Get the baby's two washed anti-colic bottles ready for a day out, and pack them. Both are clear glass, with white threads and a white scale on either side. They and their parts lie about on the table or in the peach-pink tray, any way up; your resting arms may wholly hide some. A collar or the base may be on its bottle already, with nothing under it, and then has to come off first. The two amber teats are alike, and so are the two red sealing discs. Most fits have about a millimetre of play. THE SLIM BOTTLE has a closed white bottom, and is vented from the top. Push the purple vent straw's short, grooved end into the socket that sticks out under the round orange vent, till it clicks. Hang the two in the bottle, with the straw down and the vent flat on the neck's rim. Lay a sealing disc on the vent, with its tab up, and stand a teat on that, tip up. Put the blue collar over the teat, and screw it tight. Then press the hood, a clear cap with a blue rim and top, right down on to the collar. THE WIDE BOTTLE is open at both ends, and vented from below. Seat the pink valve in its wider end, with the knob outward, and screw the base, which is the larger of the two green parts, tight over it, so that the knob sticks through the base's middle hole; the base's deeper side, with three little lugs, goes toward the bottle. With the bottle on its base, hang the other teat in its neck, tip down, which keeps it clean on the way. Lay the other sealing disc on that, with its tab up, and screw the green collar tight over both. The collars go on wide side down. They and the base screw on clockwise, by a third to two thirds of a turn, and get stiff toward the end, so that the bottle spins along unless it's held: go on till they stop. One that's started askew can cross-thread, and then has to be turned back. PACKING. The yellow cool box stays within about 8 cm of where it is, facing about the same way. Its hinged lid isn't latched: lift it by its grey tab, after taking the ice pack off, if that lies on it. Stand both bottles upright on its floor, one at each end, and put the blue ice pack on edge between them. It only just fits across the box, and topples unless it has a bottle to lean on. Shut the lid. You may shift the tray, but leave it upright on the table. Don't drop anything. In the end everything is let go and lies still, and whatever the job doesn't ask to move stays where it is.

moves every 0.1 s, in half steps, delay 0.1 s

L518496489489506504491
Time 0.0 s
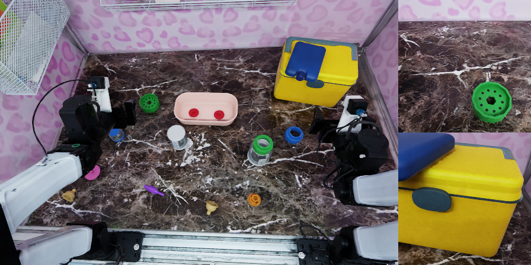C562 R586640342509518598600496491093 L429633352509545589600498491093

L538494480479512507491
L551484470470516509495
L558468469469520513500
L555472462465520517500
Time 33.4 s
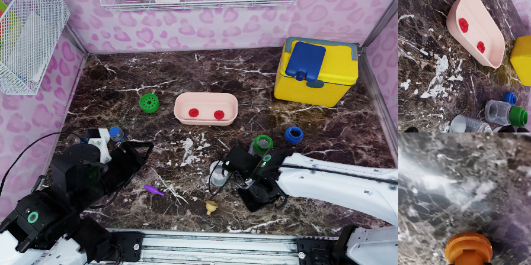C562 R529666286500600496589502546019 L455626306546556569560423522071

hold
hold
R500500500500500500506
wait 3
R496474501500502502500 L505496505510508502487
R491446505499504504500 L511490510520518501487
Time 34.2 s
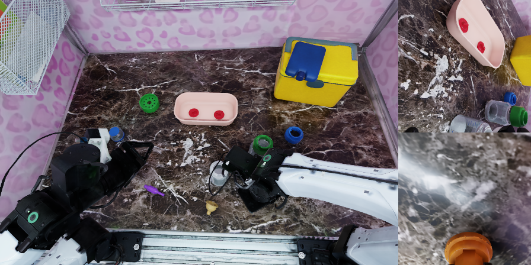C562 R529666286500600496589502546019 L455626306546555569560423522068

R480418509498508510500 L514486514526524502493
R469400515499512516500 L518480515530528501500
R473406514499514516500 L522476512528528501500
R478412511497516516500 L525474510531530499500
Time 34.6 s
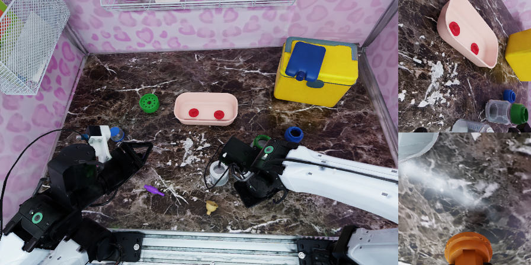C562 R525656287494600497590507544019 L455626308551549570562422510059

R478412511495520515500 L526472512533530499500
R474408512495520517500 L524472512533530499500
R462408520496524526500 L528468513536534500500
R456412523493528531500 L530466515540540500500
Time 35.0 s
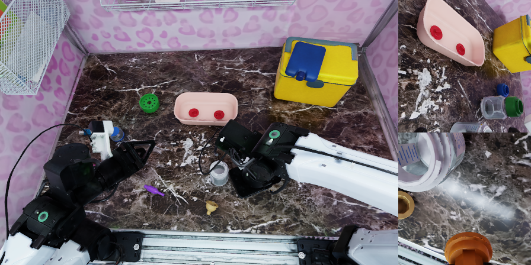C562 R519645290486599496592515536019 L457625310559541570562422493059

R469436515494522525500 L527474510532532501500
R458452522493524529500 L529472509534534501500
R449466528493526533500 L533466509540538500500
R432470544493530543500 L530464513545542499500
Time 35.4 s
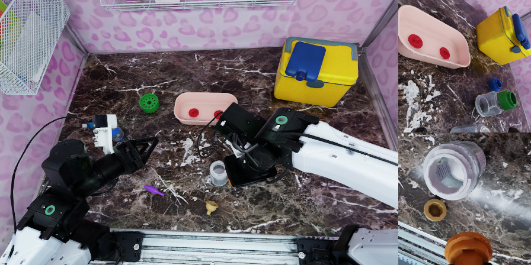C562 R514638292474596494593526525019 L459623313568532566561425473059

R418472558494532550500 L532464515547544499500
R411472565494530552500 L535458512551546500500
R410472567493530554500 L535452508555548499500
R412466567493528556500 L534452505557546499500
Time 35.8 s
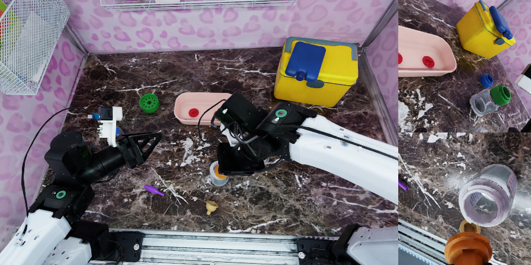C562 R505638298456590495589544508019 L462622317579522558555431452059

R416460567493526558500 L532452505557546499500
R422458566491522557500 L532454505557546499500
R426456567490520559500 L528450504557546499500
R433450566490518559500 L528444504559544499500
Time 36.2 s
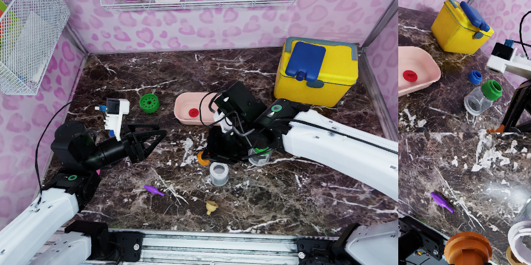C562 R494636306436577498577564493019 L465621320589513544543442431059

R437444565490514561500 L525438506559544499500
R443436564490510563500 L523442506555538499500
R449432563492508563500 L518454503547534499500
R458426558492502563500 L514464498537526498500
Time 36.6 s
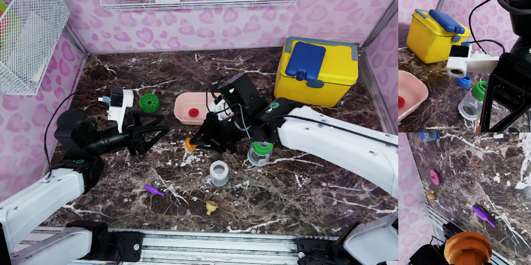C562 R487633315419559499558579480019 L468616323596505529528458414059

R467420555494498564500 L510470500531520499500
R478418549494492564500 L506476499520514499500
R489418543496488564500 L504480501514508500500
R505420531496480560500 L502484500510506500500
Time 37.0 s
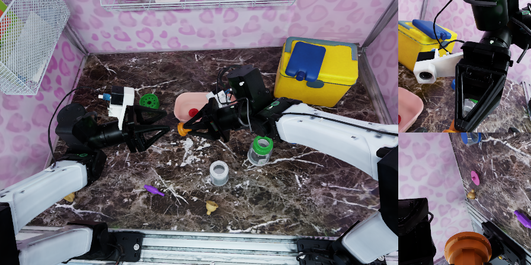C562 R483627323406535498534589471019 L469614323598501521520468407059

R515424521501476555500 L502490502506504499500
R516430511505476545500 L502490502506504499500
R518440501508478536500 L501492504
R519448495510480528500 L499494504
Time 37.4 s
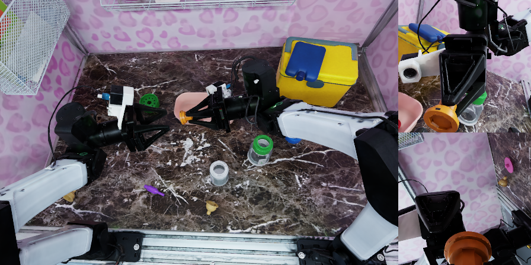C562 R484621327401513490516593466019 L470613323598501519519471406059

R521458495510482524500 L500498502
R523466498511484522500
R516474499510488516500
R518476499510488514500
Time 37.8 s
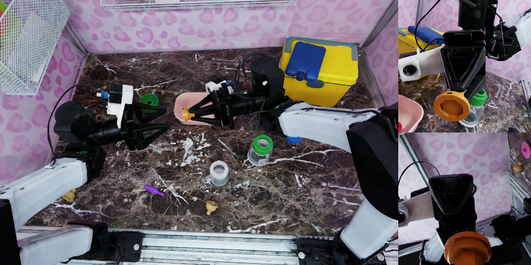C562 R487617327402503483509594466019 L470612323598500519518473406058

R521476497512488514500
R518480501512490512500
R514484502511494510500
R510484502511496508500
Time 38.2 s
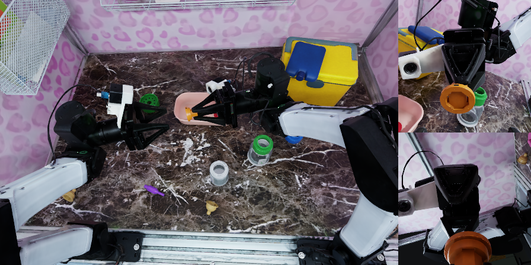C562 R488616326402499478507594467019 L470612323598500519518472406058

R508484501511498506500
R508488503509500506500
R507490505510502504500
R505492505508502503500
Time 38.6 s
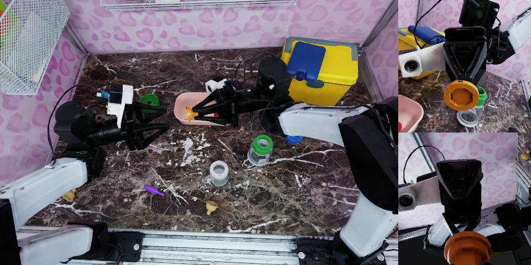C562 R489615326403498476505595468019 L470612323598500519518472406058

R503496505
R502496502
hold
hold
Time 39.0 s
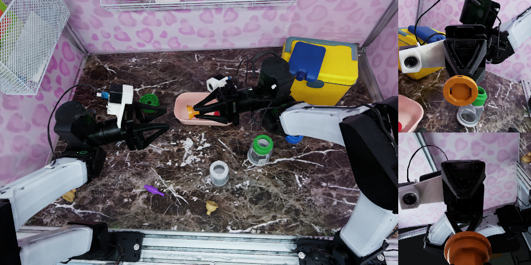C562 R489614326403497477504595470019 L470612323598500519518472406058

hold
L519506507
L536510516498502500500
L532508515
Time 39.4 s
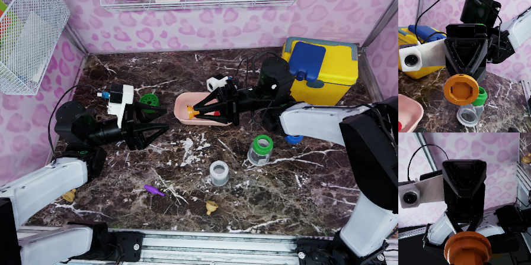C562 R489614326403497477504596471019 L471613323598501518517471406058

L531498519
L530488517506496499500
L527488519506496499500
L528490515506498499500
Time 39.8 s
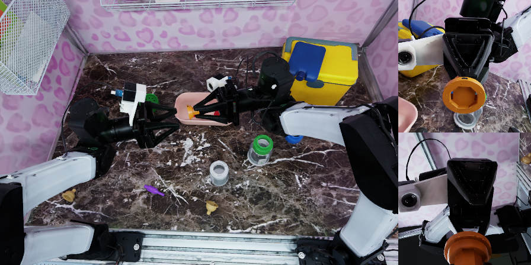C562 R489614326403497477504596471019 L476615325599501516515469406058

L522492516504496499500
L520492513504496499500
L520490511504496499500
L515490510506496499500
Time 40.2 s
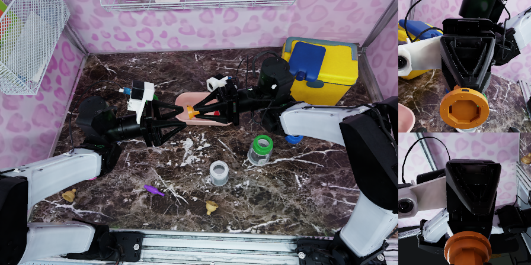C562 R489614326403497477504596471019 L480615326599501515515469406058

L514490512506496499500
L516490513504496499500
L513490510504496499500
L509490508504496499500
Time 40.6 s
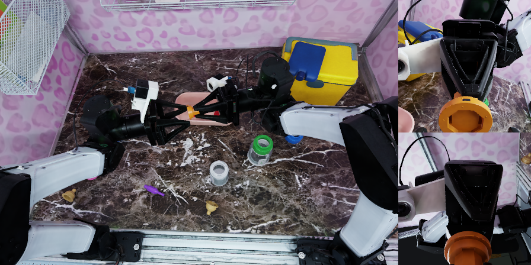C562 R489614326403497477504596471019 L482615326599501516515469406058

L503490509504496499500
L503490507
L503490507
L503490507
